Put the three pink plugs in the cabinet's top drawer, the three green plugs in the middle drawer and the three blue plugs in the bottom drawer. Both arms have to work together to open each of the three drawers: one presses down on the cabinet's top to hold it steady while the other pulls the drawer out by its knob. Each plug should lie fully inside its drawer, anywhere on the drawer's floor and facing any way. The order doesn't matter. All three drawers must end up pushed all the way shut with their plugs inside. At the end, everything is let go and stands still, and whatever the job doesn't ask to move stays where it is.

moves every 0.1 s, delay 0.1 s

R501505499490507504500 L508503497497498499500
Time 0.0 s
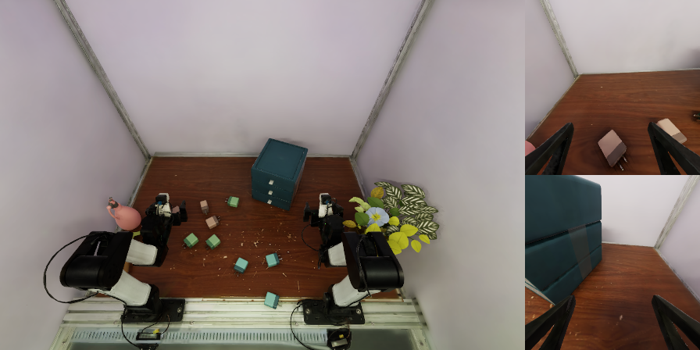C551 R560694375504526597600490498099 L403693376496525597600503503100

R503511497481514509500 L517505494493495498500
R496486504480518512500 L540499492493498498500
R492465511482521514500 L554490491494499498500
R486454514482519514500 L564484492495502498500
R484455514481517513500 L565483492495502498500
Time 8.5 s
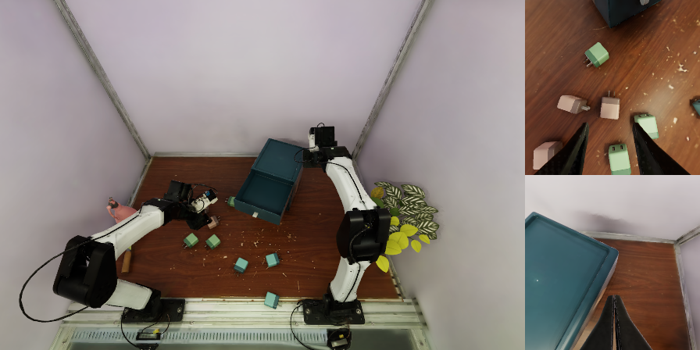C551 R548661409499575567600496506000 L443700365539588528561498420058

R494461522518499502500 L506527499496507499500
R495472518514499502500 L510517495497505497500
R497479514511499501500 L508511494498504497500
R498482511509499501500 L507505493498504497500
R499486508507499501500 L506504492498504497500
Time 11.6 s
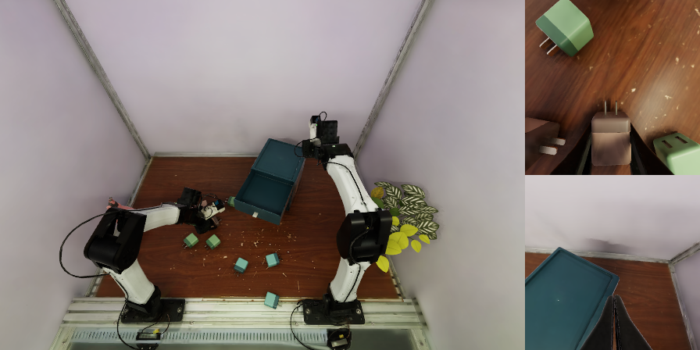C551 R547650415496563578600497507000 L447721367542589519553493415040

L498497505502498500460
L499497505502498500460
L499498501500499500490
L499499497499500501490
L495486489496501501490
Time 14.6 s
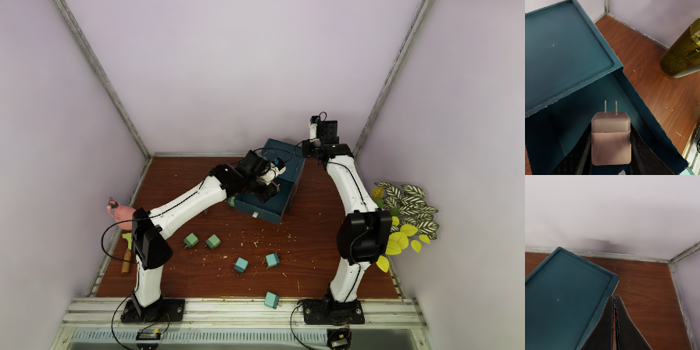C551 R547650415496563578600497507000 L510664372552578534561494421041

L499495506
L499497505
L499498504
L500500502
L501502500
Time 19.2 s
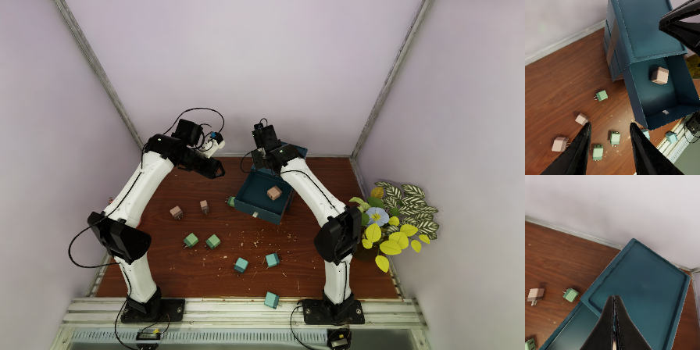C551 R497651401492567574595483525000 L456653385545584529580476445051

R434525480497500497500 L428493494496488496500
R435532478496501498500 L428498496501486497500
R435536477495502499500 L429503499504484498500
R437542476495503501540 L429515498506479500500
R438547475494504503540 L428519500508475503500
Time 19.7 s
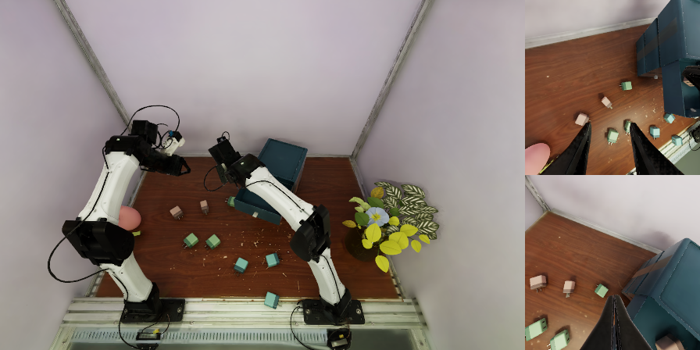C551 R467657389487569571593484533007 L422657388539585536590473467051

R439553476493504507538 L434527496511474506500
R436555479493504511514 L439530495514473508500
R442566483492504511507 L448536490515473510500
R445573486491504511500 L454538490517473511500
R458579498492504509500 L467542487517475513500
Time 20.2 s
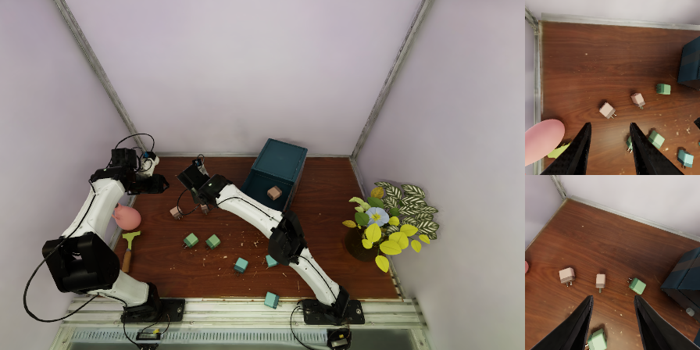C551 R443676378480574564594494535052 L398676381518585549598482495051

R470582508494504506500 L476545484516477513500
R486571514497503501500 L488541482510485510500
R496560514498502497500 L497536481505492506500
R500540511499501497500 L500515492505495503500
R501525510 L500502498505497502500
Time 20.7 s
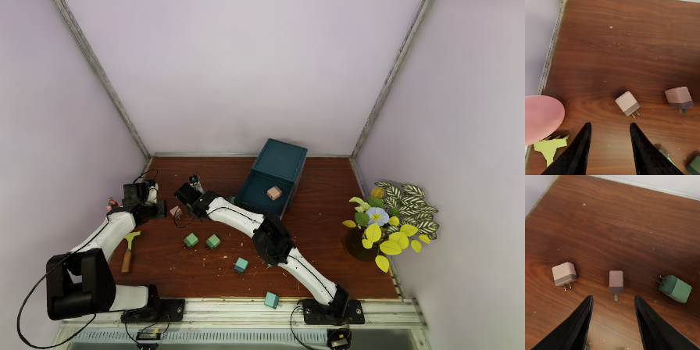C551 R434699378479577560594499534052 L392699369498584554599494512051

R501519507 L500492502506497501500
R501519504 L500492501505498501500
R501520503 L501494498504498500500
R502520503499501497500 L501495497503498500500
R502520503499501497500 L501497497
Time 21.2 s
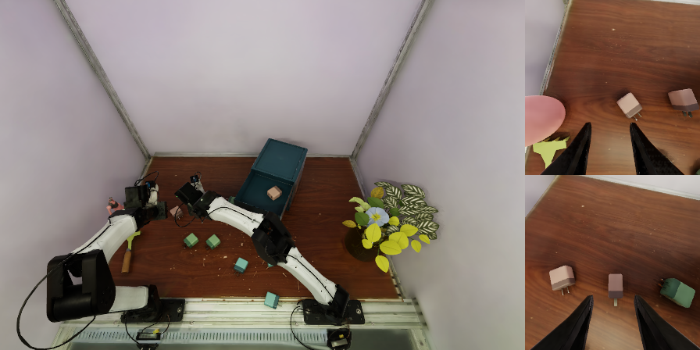C551 R434700379479577561594500533052 L391698370496582557599495514051

R502517502499501497500 L501500498
R502507502 L501502498
R500497502 L500502498
R500491502
R500491502
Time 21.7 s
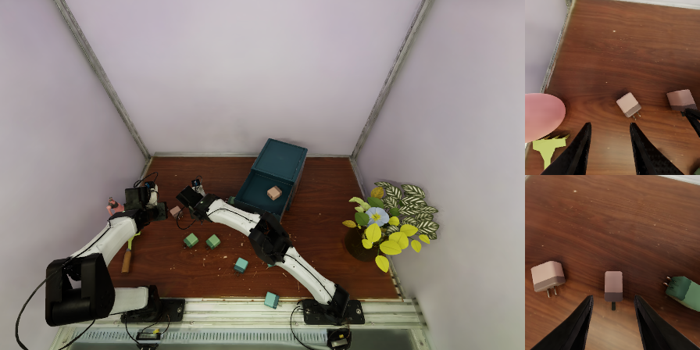C551 R434707379482579559595497533052 L392698369495581558599495515051

R500492502
R499492502
R499492502
R500494501
R501498499
R502500499
R502500499
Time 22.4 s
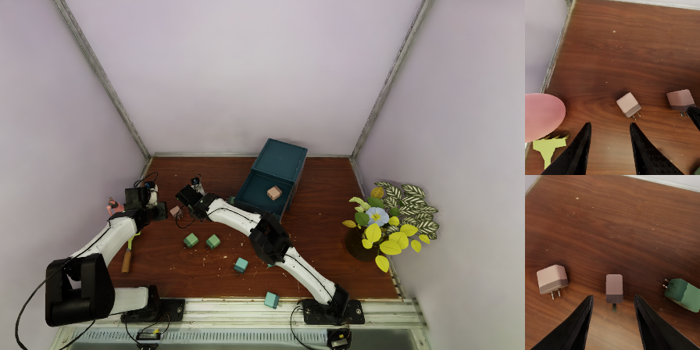C551 R434705380481577560595498532052 L392698369495581558599495515051

R502500499
R502500499
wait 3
R497509504500498501500
R493519510500496502500
R491526514501496502500
R489534515501497502500
R489542510
R489543505498498500500
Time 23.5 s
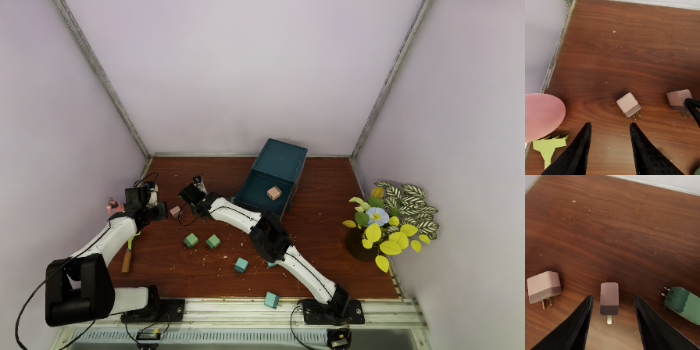C551 R435708384481576562595498532052 L392698369495581558599495515051

R490529501498499500500
R491514499
R492506498
R493506498
R494506498499499502460
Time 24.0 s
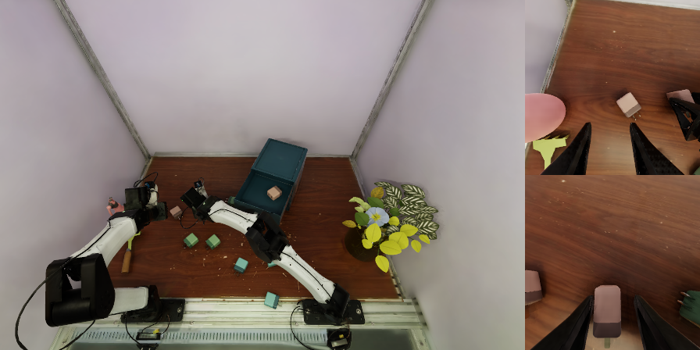C551 R434716385483578561594496533052 L392698369495581558599495515051

R494506498499499502460
R494506498499499501466
R494507497499499501474
R494506498499499501473
R495507499499499501473
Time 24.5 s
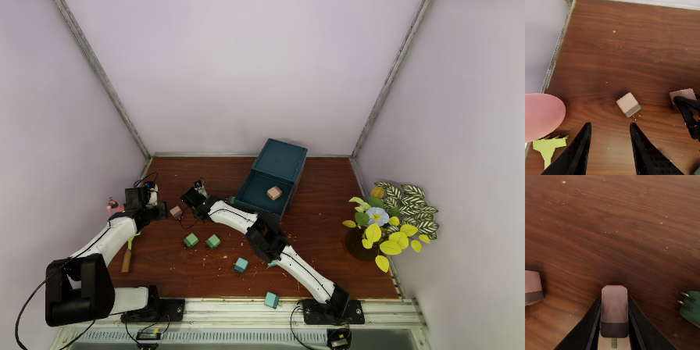C551 R434716385482577561594496533028 L392698369495581558599495515051

R498507499
R500507498
R506494491498501498490
R512481483497502496490
R521455476497503494490
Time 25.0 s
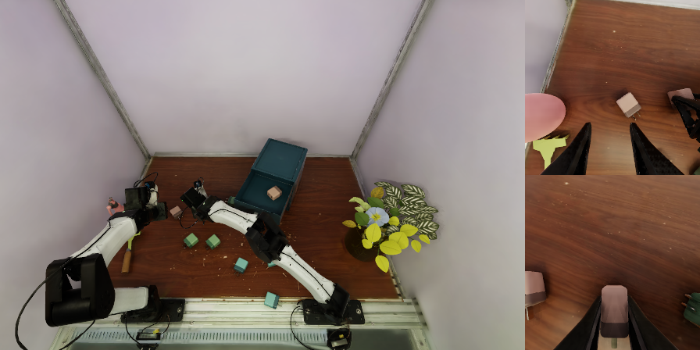C551 R433716385481577560594497533028 L392698369495581558599495515051

R527429469498502493490
R530404472501500494490
R532389479504498496490
R539391487504497498490
R544400492502496499490
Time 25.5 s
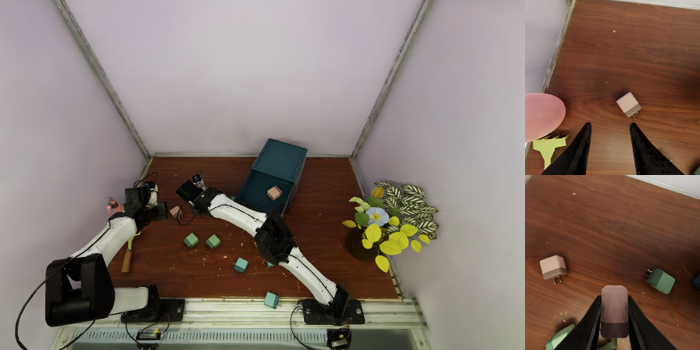C551 R440693376485581557594494534028 L392698369495581558599495515051

R552413498502495499490
R559422504501495499490
R566430512503494501490
R568437516504493503490
R573452517503492503490
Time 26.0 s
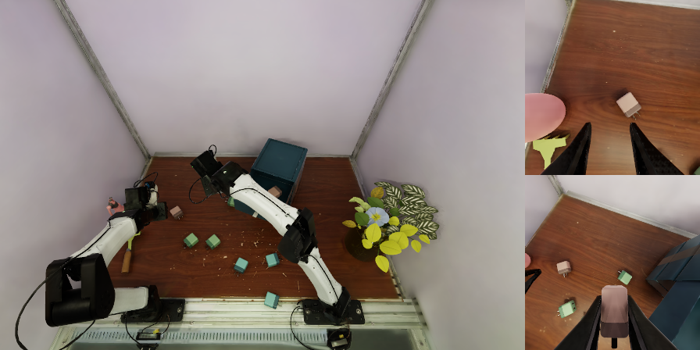C551 R459663379481579559593495537028 L392698369495581558599495515051

R572459520504491505490
R566474519504492505490
R557484517505494505490
R534501507503496502490
R516515498501499500490
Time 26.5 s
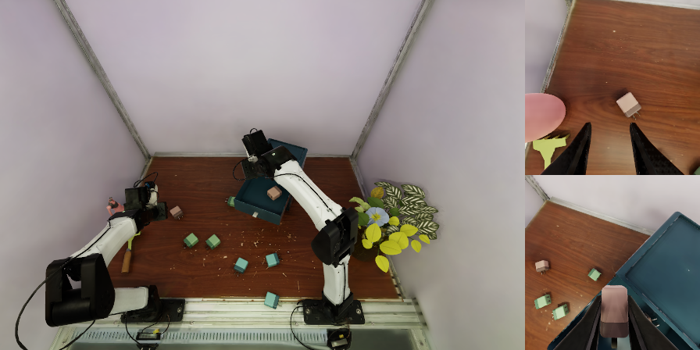C551 R492656389480579558593497536028 L392698369495581558599495515051

R500510493
R497501494502498501490
R498498496
R498493497503499502490
R498492498503499502490
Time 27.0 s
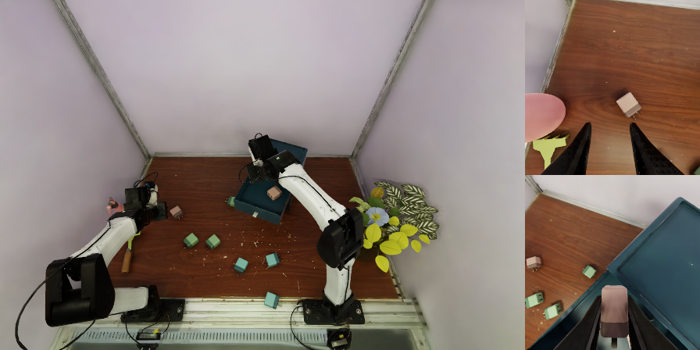C551 R494661388480580557593497537028 L392698369495581558599495515051

R499493497503499501490
R499491497503499501490
R499490497503499501490
R500490498502499501490
R501493499
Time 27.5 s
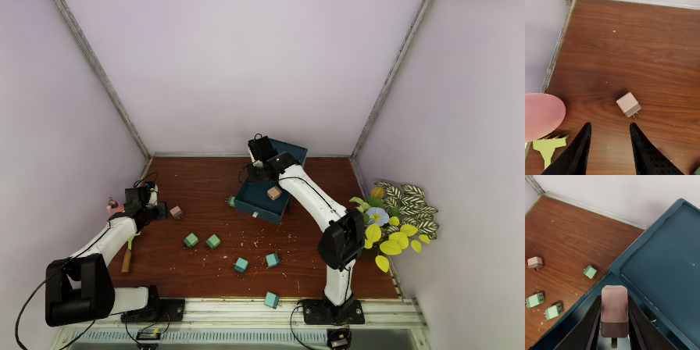C551 R493660388479579558593497537028 L392698369495581558599495515051

hold
hold
hold
R501500499499501499490 L500505496494488499500
R503498498498502499490 L499510491488476497500
R500495501500501500490 L506510492484466495500
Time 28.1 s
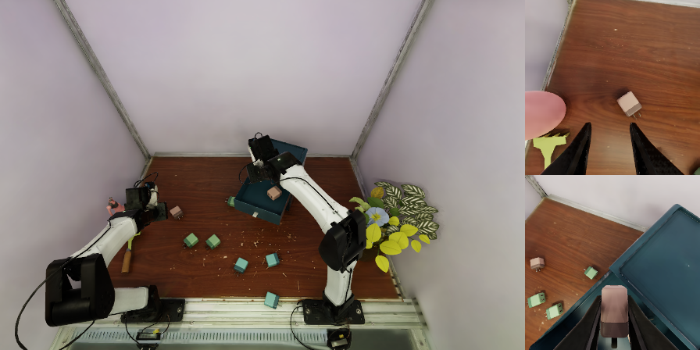C551 R493659388479578559593497538028 L392699368493583555598495518051

R497492505503500502490 L509507496482459495500
R495505508504500503490 L515503502483458494500
R493516510506501504490 L516501505483458493500
R495534507504500503490 L515508510487465491500
R497543504502500502490 L515515512490472490500
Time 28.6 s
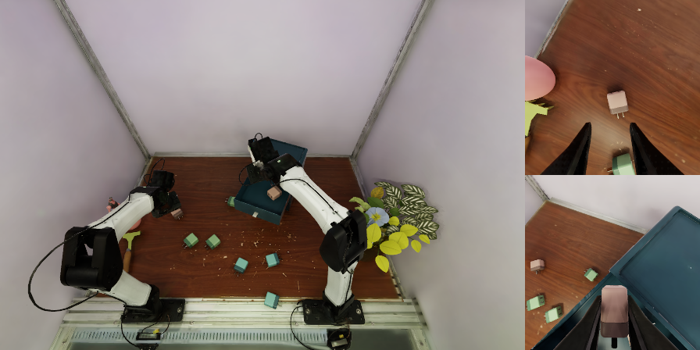C551 R493662388478577560593497537028 L400699372484592534584494555051

R498537503501500501490 L504527508494484495514
R498527502501500501490 L497534508496493499514
R498511503502500501490 L496525503497497500508
R499504501501500501490 L498516498497497500500
L499508496498498500500
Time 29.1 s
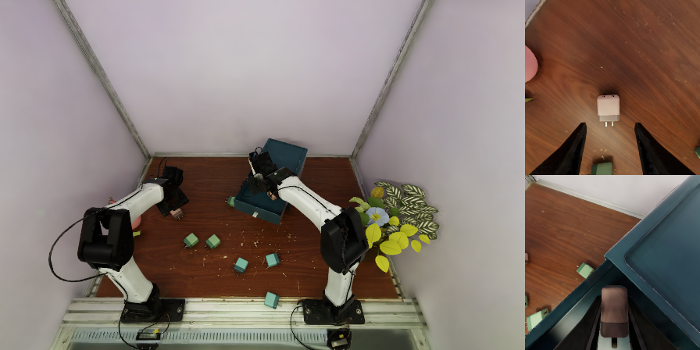C551 R494676388479578559593497537028 L402706375484595527575494566064

L499507497498498500500
R501503498499500500514 L498507497498498500500
R502505496498500499511 L499506497498498500500
R504495493496500498509 L499506497498498500500
R506484490494500497500 L498506497498498500500
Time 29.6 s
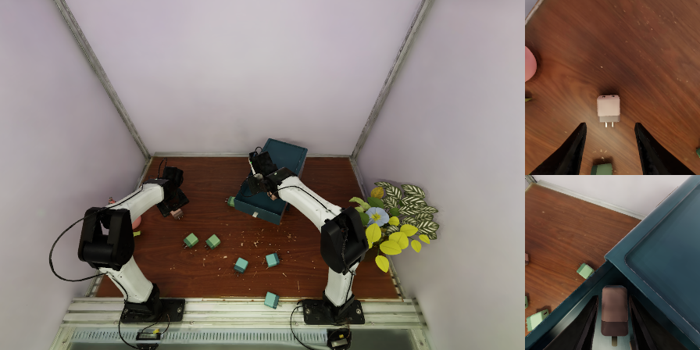C551 R494676388479578559593497537038 L402707375484595527575494566064

R505468492495500497500 L499506497498498500500
R503458495497500498500 L499505497
R505460502500499499500 L499505498
R508468507501498500500 L499504498
R525476523506500502500 L499503498
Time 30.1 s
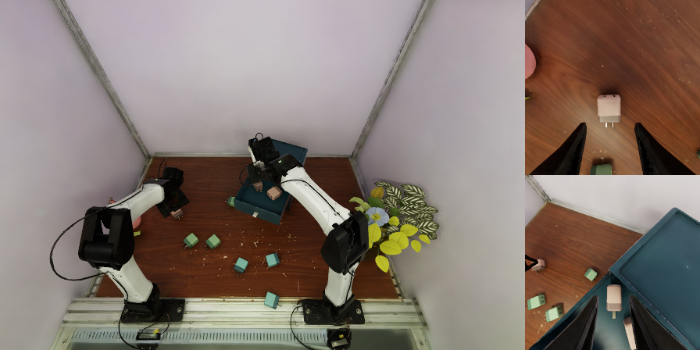C551 R493657388477575562592497538038 L402708375483595526573494568064

R542478539512503505500 L499501498
R560483549516506505500
R566481551519507506500
R561485548519507505500
R557491547518507505500
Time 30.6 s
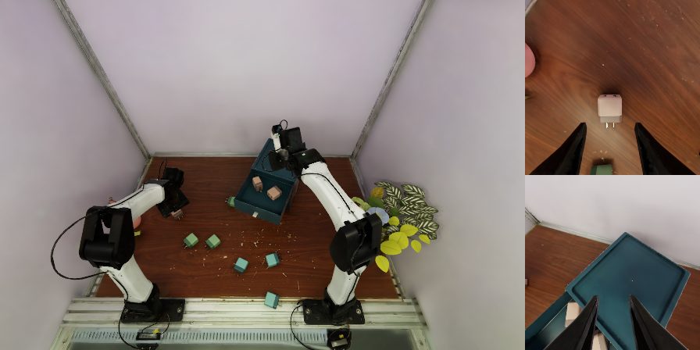C551 R515651403480565574596497529038 L402708374483595525573495568064

R540508531510506503462
R525521517503505502462
R508518507500502501484
R499511504
R498505504
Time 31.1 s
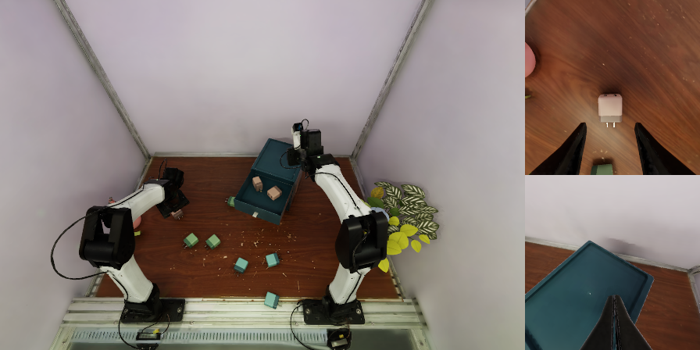C551 R531654411486558580598496519000 L402708374483595525573495568064

R498504504
R499506503
R499506502
R499507502
R499507501
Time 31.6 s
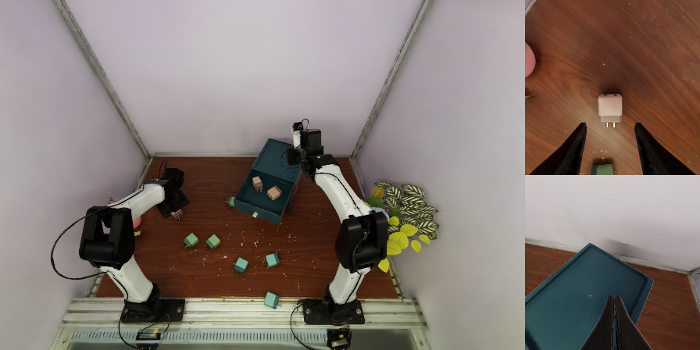C551 R530653412486557581598496520000 L402708374483595525573495568064

R500507501
R500506501
R500505501
R500505501
R500505501
R500504501
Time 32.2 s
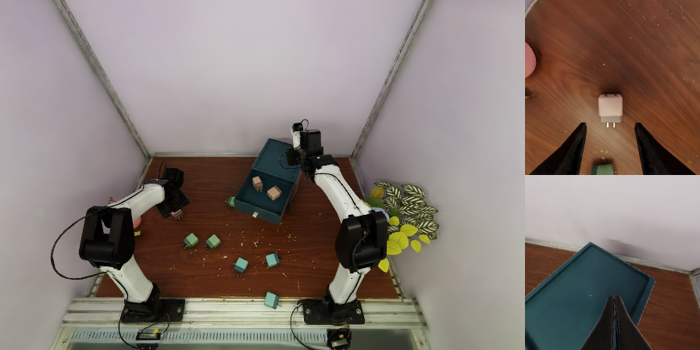C551 R530654412485557581598497520000 L402708374483595525573495568064

R500502501
hold
hold
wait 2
L498510507502501500500
L495520513503502500500
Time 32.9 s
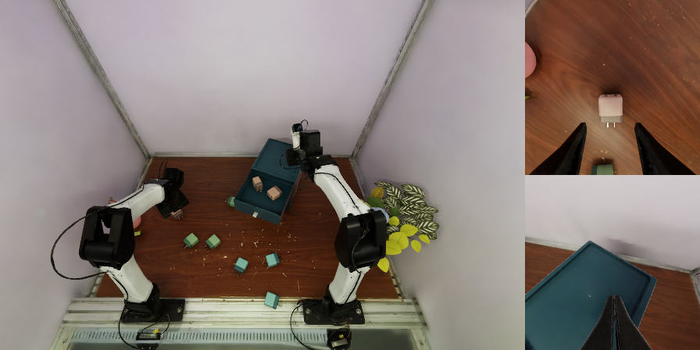C551 R530655412485558580598497520000 L402708374483595525573495568064

L494529513503502500500
L494534512
L498530509501502500500
L500523508501502500500
L502512507501501499500
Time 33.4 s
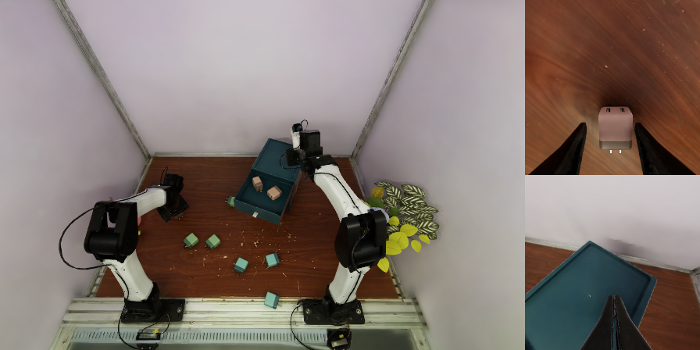C551 R530655412485558580598497520000 L399719375482595524573496568064

L502504504
L502501503
L502501503
L502501503500501499460
L502501503500501499460
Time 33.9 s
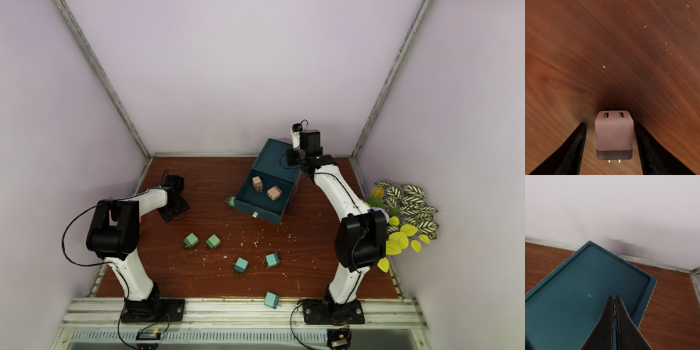C551 R530655412485558580598497520000 L399720376482595524573496568055

L502501503500501499460
L502501503500501499460
L502501503500501499460
L502501503500501499460
L502502500499500500490
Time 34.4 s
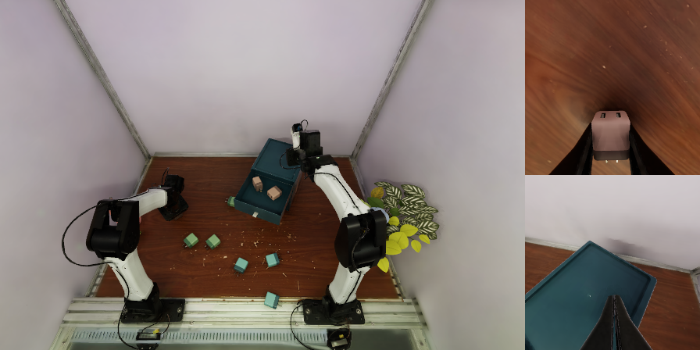C551 R530655412485558580598497520000 L399720376482595524573496568041

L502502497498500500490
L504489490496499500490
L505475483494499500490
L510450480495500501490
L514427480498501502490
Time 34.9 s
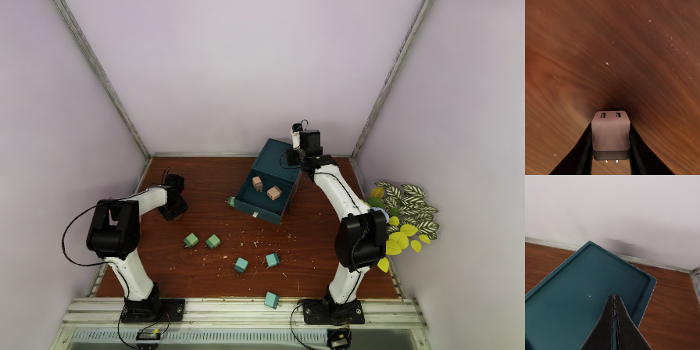C551 R530655412485558580598497520000 L399719373482596519573500568041

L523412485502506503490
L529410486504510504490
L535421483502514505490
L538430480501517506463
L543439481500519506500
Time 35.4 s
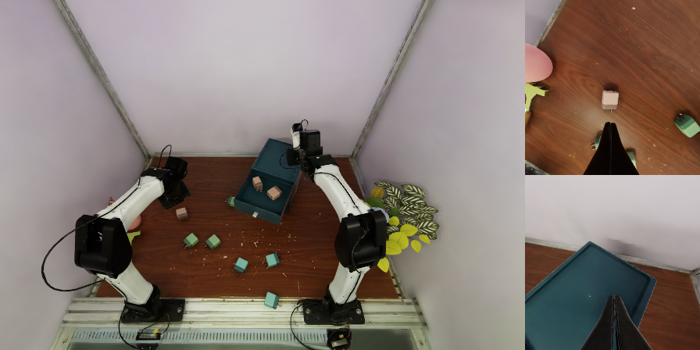C551 R530655412485558580598497520000 L411689373484595527581497558000

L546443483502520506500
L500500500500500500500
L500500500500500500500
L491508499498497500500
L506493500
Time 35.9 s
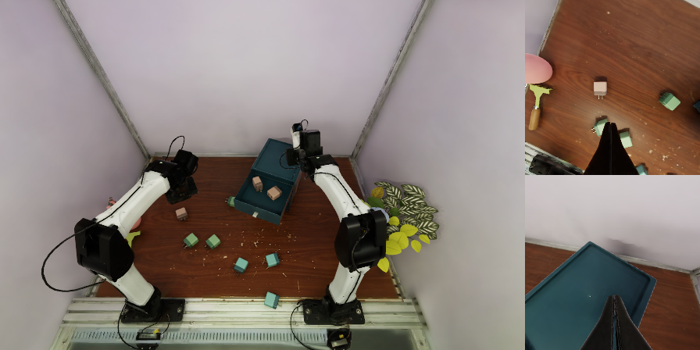C551 R530655412485558580598497520000 L420679372485595528588499548000

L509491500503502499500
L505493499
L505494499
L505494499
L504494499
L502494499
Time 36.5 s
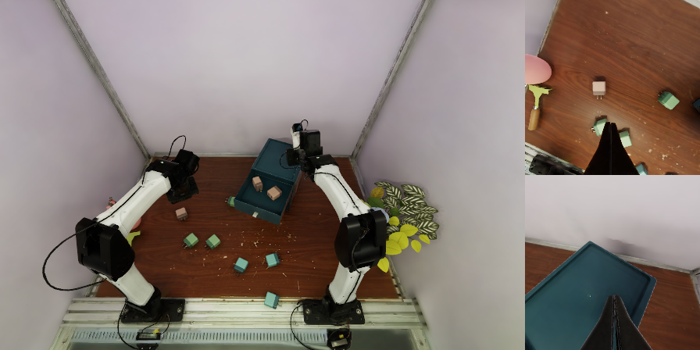C551 R530655412485558580598497520000 L421679372486595529589499546000

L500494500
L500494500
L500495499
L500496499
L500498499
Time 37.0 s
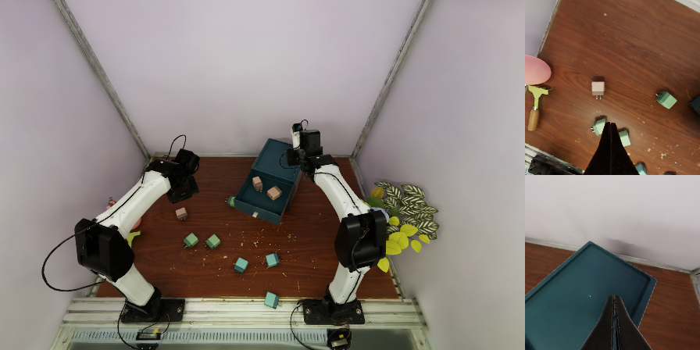C551 R530655412485558580598497520000 L422678372486594530589498546000

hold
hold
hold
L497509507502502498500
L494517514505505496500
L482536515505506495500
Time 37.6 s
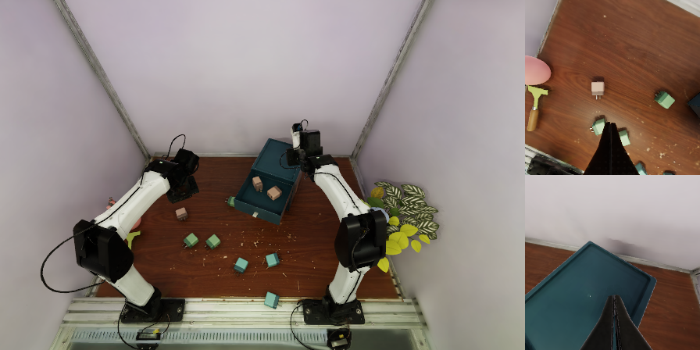C551 R530655412485558580598497520000 L422678372487594532589497545000

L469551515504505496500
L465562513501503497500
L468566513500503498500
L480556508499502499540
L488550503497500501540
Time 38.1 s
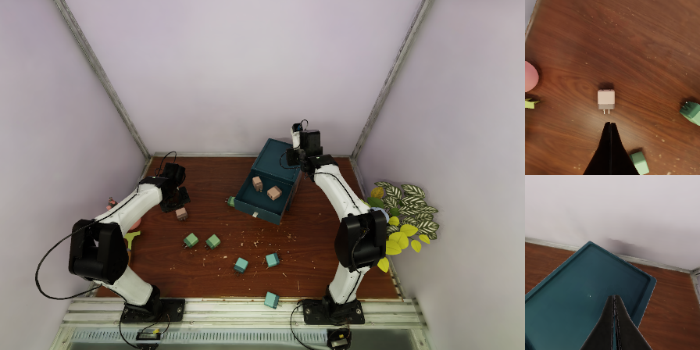C551 R530655412485558580598497520000 L410698373491595531589494546007

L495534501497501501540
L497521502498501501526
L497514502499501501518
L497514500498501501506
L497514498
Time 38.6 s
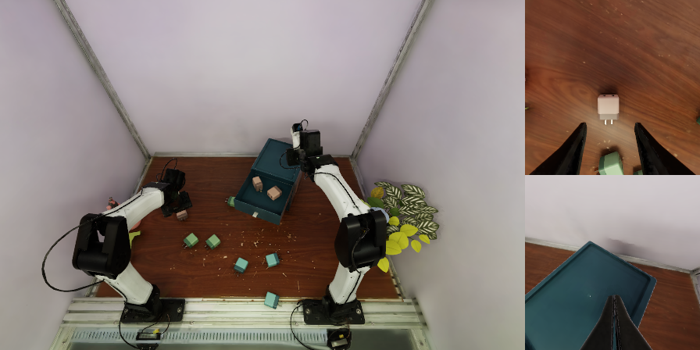C551 R530655412485558580598497520000 L408705374490595530588494546064

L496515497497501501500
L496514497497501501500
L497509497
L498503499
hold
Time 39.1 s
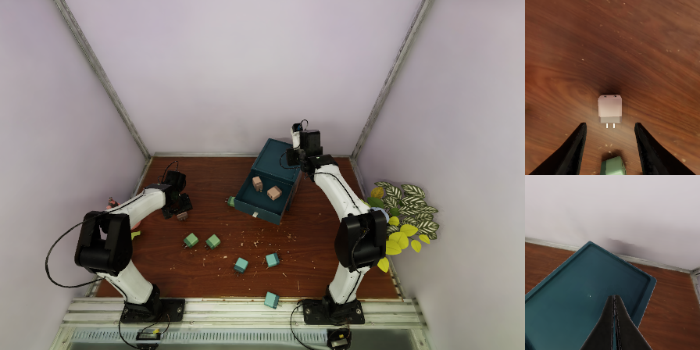C551 R530655412485558580598497520000 L408708373490595528589496546064

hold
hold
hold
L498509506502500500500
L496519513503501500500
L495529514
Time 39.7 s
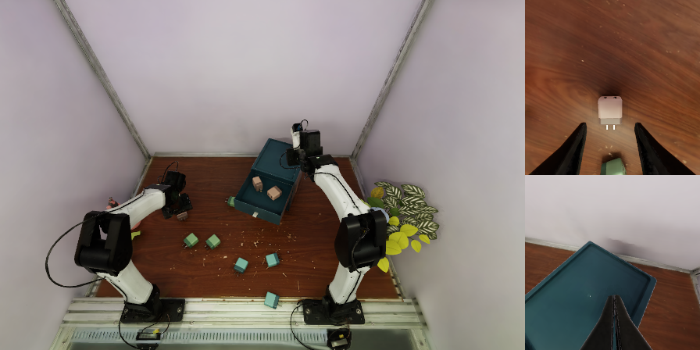C551 R530655412485558580598497520000 L407709374490595529589496545064

L496533512
L499527508501500499500
L501520506
L502509505501500499500
L503502502
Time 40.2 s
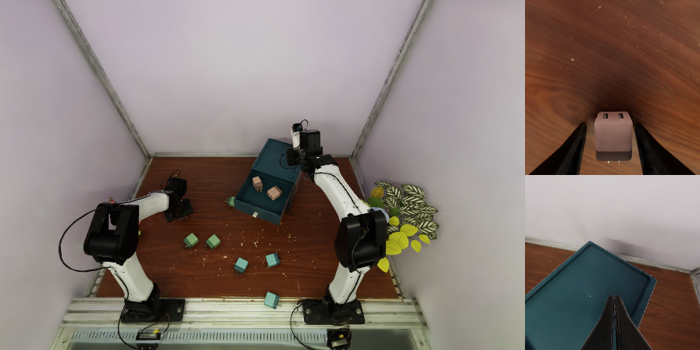C551 R530655412485558580598497520000 L405721375489595528589497546064

L503499502
L503499502
L503499502500499499460
L503499502500499499460
L503499502500499499460
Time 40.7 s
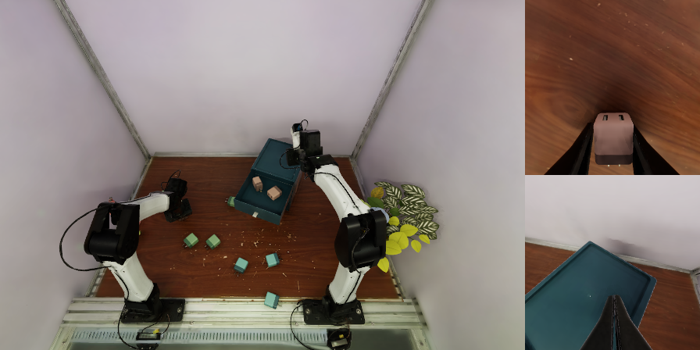C551 R530655412485558580598497520000 L405721375489595528589497546043

L503499502500500499460
L503499502500500499460
L502499502500500499460
L502500499499499499490
L502501496498499499490
L503487488496499500490
